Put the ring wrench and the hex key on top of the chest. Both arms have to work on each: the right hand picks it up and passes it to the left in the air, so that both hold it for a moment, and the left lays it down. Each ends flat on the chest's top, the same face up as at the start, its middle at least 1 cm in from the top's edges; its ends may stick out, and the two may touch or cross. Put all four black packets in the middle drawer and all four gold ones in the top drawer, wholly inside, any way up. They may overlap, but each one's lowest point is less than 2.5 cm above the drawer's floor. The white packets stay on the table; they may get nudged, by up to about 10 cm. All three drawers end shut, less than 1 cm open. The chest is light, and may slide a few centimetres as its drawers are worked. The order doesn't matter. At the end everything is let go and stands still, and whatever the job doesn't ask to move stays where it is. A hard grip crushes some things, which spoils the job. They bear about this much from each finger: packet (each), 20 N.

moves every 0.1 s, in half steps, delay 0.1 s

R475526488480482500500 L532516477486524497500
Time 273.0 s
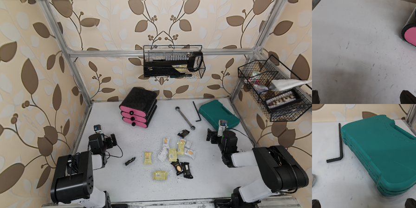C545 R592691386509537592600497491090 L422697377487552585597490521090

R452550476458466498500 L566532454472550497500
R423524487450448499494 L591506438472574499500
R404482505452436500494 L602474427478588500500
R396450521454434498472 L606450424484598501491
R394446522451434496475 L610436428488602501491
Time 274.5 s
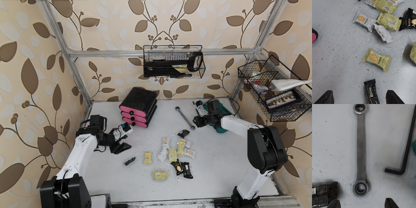C545 R564689404473576559591500542047 L465671352566570528539500408058

R490498503 L522482478498518498500
R490500503 L515486487498512496500
R492500503 L511488489498508496500
R494500501 L509488491497506494500
L509486493497506494500
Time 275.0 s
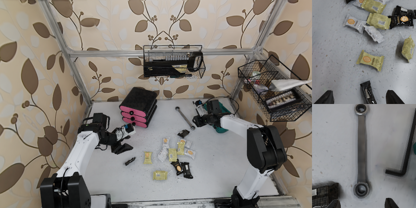C545 R564689404473576559590500543047 L467670350567571522530501405058

L509486493499504494500
L510488495499504494500
L508492495
L506492497
L504494500
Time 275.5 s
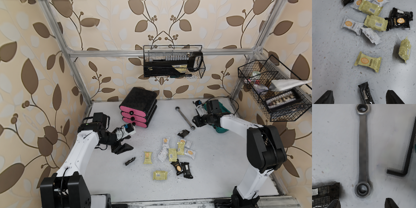C545 R563689404472576558590500543047 L468668350569570521529500404058

L502498500
hold
hold
hold
R492510523506500501500 L522504504500514502500
R486520545512502501500 L545506508500530500500
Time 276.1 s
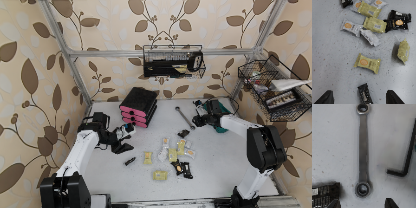C545 R563689404472577558590500543047 L469668350570569520527500404058

R476560562512502501500 L570510520500542500500
R468586569510502501500 L579512527500544500500
R475592558506502501500 L562508524500534500500
R486584543504504500500 L544504520502524500500
R497544532508506501500 L517502509502512500500
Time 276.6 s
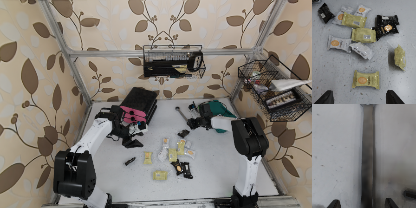C545 R558707411471578555589501546047 L483670354572569501502499400058

R501516528510506501500 L506502501
R502500524512506501500 L502502496
R502498520510506501500
R503506512506506499500
R504514504502504500500
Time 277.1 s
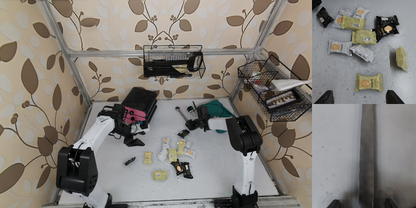C545 R557712414470576557589500546047 L484670355572569499499501400058

R506512501
R506510503
R506506501
R506506501
R506506501
R506506501
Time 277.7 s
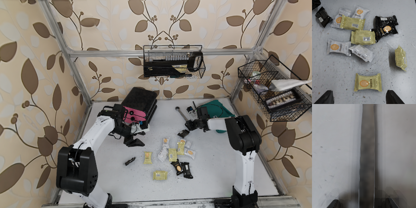C545 R557713414470576557589500546047 L484670355572569499498500400057

R506506499
R506508497
R506508495
R506508495
R504506496498502498460
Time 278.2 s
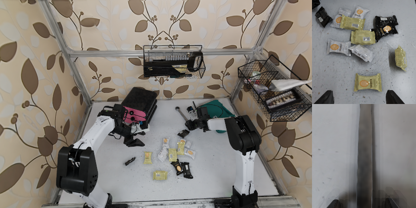C545 R557713415471575559589500545047 L484670355572569499498500400057

R504506496498502498460
R504506496498500498473
R501506494496500500482
R501506494496500500482
R501506494496500500482
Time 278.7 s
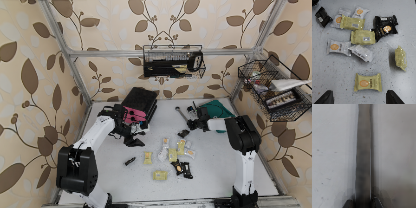C545 R557713415471575559590499544019 L484670355572569499498500400057

R501500494
R501496494
R501496494
R502496496
R501496494
R501496494
R501496494
R501496494
R502496496
R501496494
R501496494
R500496496
R500496498
R500496498
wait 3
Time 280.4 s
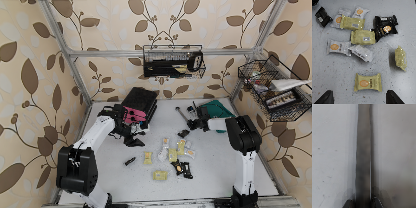C545 R557713415471576558590500544019 L484670355572569499498500400057

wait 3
R499484490496498498490
R502472480490498497490
R494436480494492499490
R487408489500488500490
R463394467508474503490
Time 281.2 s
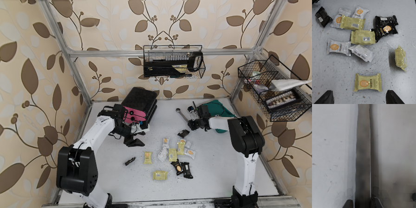C545 R558710410472581552589502545019 L484670355572569499498500400057

R437380449516460505490
R408384416521442508490
R390402389521430508490
R386424376517420509490
R390436373517416509490
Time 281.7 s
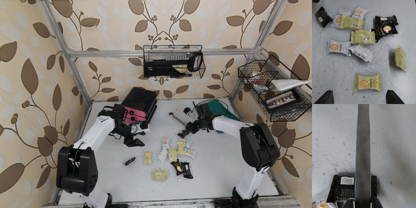C545 R547695391460583540575505566019 L484670355572569499498500400057

R391436383517414513490
R390434389519412514490
R384436392518414516490
R380442390513416515490
R378424413513430515490
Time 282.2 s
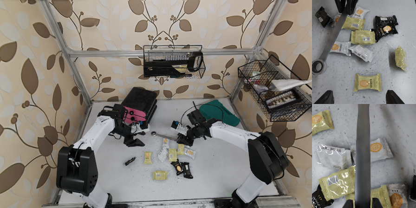C545 R529690363446583512533508594019 L484670355572569499498500400057

R376400441516444519490
R390386484518464522490
R406392508518478520490
R432420520514488517490
R446440523514492517490
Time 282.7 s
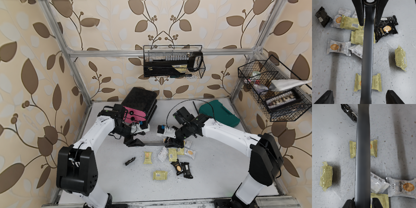C545 R511674352441581499505505600019 L484670355572569499498500400057

R459462518511494515490
R465474517511496513490
R466476519511496515490
R464474521513496515490
R464474523513496515490
